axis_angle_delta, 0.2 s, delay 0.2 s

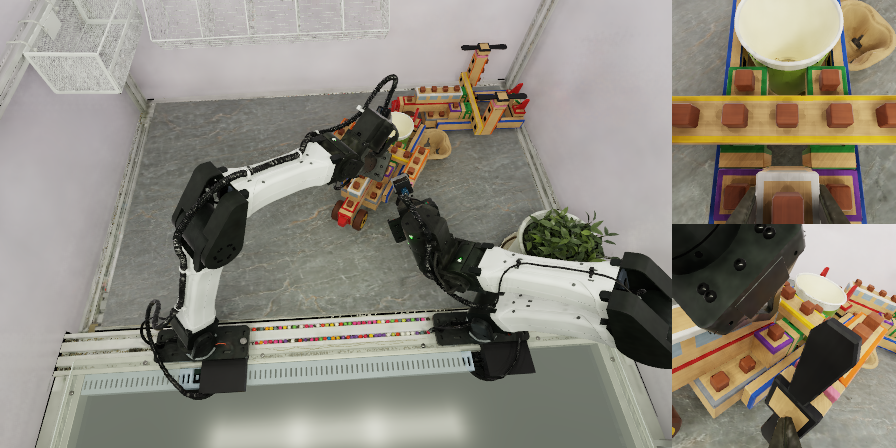R 259 -153 151, 94 11 -33, 20 -94 29, 0. L 376 -99 147, 58 -34 -74, -51 -86 0, 31. Camera -163 7 844, 47 -1 -88, -6 -100 -2

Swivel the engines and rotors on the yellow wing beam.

right position: 2.8 -1.1 4.2; rotation: 0.60 0.79 0.07 11.3
left position: 0.1 0.1 0.1; rotation: 0.24 -0.28 0.93 0.4; gripper: 0.0
